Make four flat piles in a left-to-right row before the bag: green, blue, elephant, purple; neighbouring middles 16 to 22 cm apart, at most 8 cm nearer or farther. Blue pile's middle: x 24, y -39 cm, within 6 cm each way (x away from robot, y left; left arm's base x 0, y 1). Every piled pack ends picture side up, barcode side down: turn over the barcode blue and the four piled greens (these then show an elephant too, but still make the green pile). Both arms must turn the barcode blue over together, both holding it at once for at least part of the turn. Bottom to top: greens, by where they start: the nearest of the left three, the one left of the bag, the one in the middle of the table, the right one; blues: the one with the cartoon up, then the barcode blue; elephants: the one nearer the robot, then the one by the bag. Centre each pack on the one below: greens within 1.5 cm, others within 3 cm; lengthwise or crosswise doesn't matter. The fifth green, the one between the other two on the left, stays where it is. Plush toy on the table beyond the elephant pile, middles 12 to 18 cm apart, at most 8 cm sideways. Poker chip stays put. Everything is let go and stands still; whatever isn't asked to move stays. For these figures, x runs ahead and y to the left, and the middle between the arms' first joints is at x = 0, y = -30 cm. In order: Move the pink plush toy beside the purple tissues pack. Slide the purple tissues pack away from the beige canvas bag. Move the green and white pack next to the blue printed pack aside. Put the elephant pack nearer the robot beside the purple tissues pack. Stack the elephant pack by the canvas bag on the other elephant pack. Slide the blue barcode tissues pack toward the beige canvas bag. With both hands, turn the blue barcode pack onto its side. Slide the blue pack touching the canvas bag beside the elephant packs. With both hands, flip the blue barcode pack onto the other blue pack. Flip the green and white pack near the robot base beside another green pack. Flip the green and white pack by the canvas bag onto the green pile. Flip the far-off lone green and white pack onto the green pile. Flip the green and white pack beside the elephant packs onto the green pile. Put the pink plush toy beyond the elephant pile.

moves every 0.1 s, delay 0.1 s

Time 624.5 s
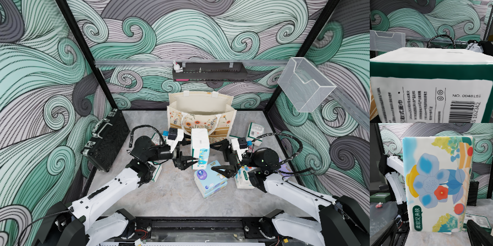C550 R522631313401485498497508600094 L516620314599486505504493400081

R482485505 L500487493507502497490
R480485506502502502500 L500487493507502497490
R477486504503501501500 L501488492506502497490
R476486501504500501500 L501488493506502497490
R482488502504500501500 L500489495505501497490
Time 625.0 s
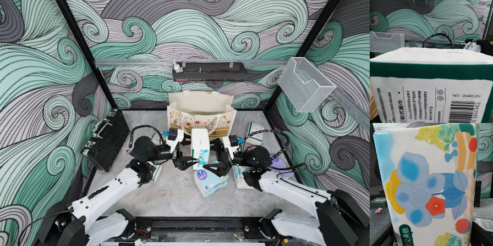C550 R514629313401484499497511599094 L516620313599486504503494400081

R487490503504501501500 L499489496505501498490
R493491503503501501500 L499489497505501498490
R496491503503501501500 L499490497505501498490
R498490503504501501500 L499490497504501498490
R498490503504501501500 L499491497504501498490
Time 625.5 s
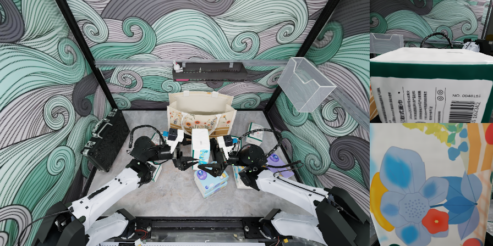C550 R511629313401484499497511599094 L516619313599485503503495400081

R498490503504501501500 L499491497504501498490
R499490503504501501500 L499491497504501498490
R499490502504500501500 L499491496504501498490
R499489502504500501500 L500491496504501498490
R499489502504500502500 L499492497504500498490
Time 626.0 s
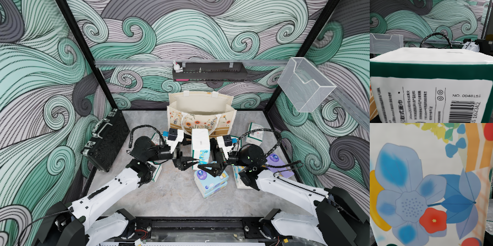C550 R511629314401485499498511599094 L516619312599485503502495400081

R499489502504500502500 L499492497504500498490
R499490502504500502500 L499492497504500498490
R499489501504500502500 L499492497504500498490
R499489501504500502500 L499492497504500498490
R499489501504500502500 L499492497503500498490
R500488501504500502500 L499493498503500499490
R500489501504500502500 L500494498
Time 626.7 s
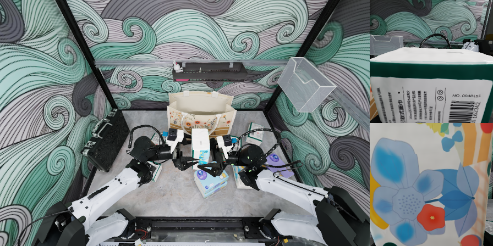C550 R511629314401485499498511599094 L516618312599484503503497400081

R500489501504500502500 L500495498
R500489502504500502500 L500497498
R500489501504500502500
R500489501504500502500
R500488501504500502500
R500489501504500502500
R500489501504500502500
R500488502504500502500
R500489502504500502500
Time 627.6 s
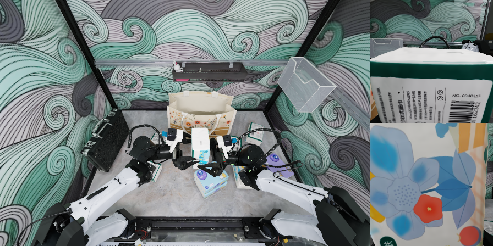C550 R511629314401485499498511599094 L516617312599484503503499400081

R500489501504500502500
R499489501504500502460
R499489502504500501460
R500489502504501501460
R499489503503501501460
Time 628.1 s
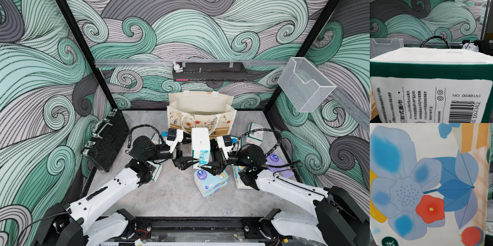C550 R511629313401485499497510599083 L516617312599484503503500400081

R500490503503501501460
R500490503503501501490
R500490503503501501490
R500490503503501501490
R499490503503501501490
R500490503503501501490 L500501500499501500514
R500491502503501501490 L500502500499501500514
R500492502503501502490 L501503500499501500512
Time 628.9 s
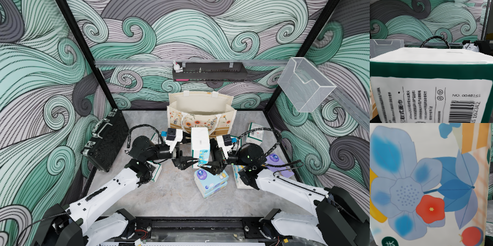C550 R511628314401485498497510599083 L516616312599483503503500400092

R501491501503501502490 L501504501
R501491501503501502490 L501504501
R501491501503501502490 L501504501
R501491501503501502490 L500504501
R502491501503501502490 L500504502
R509493501503501502490 L491506502
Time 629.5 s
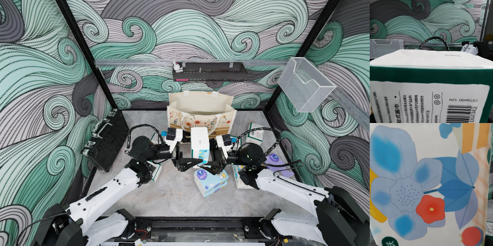C550 R510628314401485498497510599083 L516615312598483503503500400093

R516495501502501502490 L483508502
R522497499 L474511501499500501500
R528499499500501502490 L467514500
R520502495494501500490 L470519503494497503500
R509502492488500499490 L474523507490493504500
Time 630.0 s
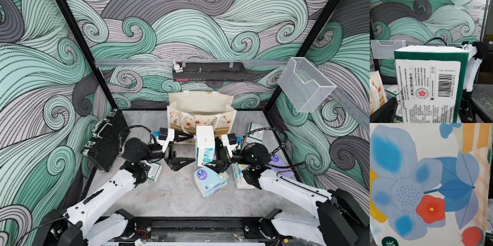C550 R517628316401485503501511599083 L507617312598482504504500400093

R497507488479500496490 L475533517482486506500
R489514489469502493490 L472543526476480509500
R484526491459506486490 L466556538469472514500
R481533495453510481490 L462565547464466518500
R478540497449515473490 L455578553460462526500
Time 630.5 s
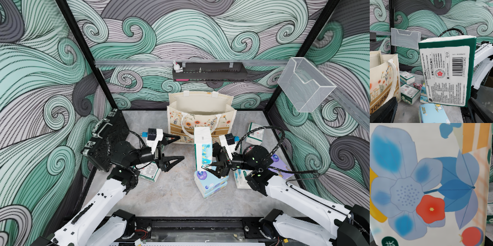C550 R513632310400497507505543590083 L496625319595493529528482406093

R477544498449518468490 L451585555458460531500
R478554497452521460490 L445588553457462539500
R480564496455522453490 L441594548455465544500
R482574496462523447490 L438595541454470549500
R487579494468522443490 L435595534454475551500
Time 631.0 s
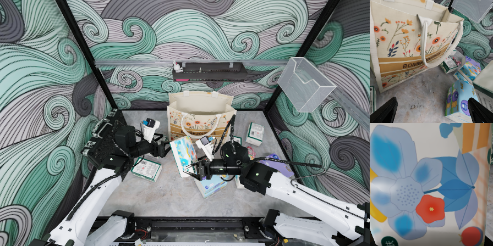C550 R499647307414549513548570552083 L479648343566548558575465444093

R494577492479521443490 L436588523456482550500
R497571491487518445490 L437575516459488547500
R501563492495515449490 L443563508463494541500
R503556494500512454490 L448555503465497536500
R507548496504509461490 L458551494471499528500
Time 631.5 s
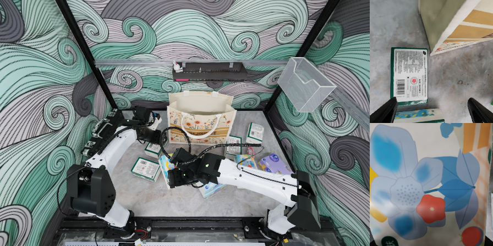C550 R490673302466593512590528532083 L462673358521592532595489469093

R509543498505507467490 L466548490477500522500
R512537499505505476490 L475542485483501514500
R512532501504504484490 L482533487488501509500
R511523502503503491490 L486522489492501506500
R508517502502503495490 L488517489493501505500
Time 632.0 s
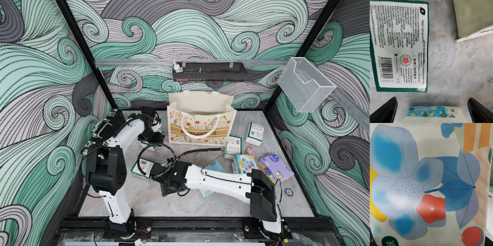C550 R490686301493598518596501530083 L456684359507598518595499470093

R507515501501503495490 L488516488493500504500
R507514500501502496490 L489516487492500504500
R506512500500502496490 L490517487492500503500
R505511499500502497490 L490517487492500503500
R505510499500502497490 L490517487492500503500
